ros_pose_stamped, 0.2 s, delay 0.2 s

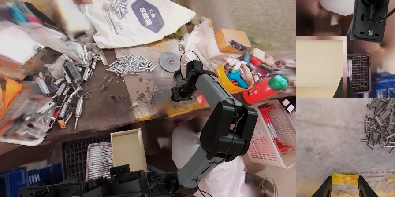R 383 -305 13, 1 0 -100, 13 -99 0, 44. L 47 -48 78, 0 -39 -92, -99 -12 6, 3. Camera 150 1 700, 31 -21 -93, -6 -98 20
right_pose: {position: {x: 0.3828, y: -0.3054, z: 0.0125}, orientation: {x: -0.998, y: -0.067, z: -0.003, w: 0.000}}
right_gripper: {position: 0.0436}
left_pose: {position: {x: 0.0471, y: -0.0484, z: 0.0784}, orientation: {x: 0.738, y: -0.645, z: 0.129, w: 0.151}}
left_gripper: {position: 0.0030}

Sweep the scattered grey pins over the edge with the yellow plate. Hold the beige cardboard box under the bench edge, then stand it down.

right_pose: {position: {x: 0.3807, y: -0.3044, z: 0.0183}, orientation: {x: -0.998, y: -0.063, z: 0.011, w: 0.004}}
right_gripper: {position: 0.0360}
left_pose: {position: {x: 0.0552, y: -0.0471, z: 0.0206}, orientation: {x: 0.739, y: -0.644, z: 0.150, w: 0.133}}
left_gripper: {position: 0.0000}
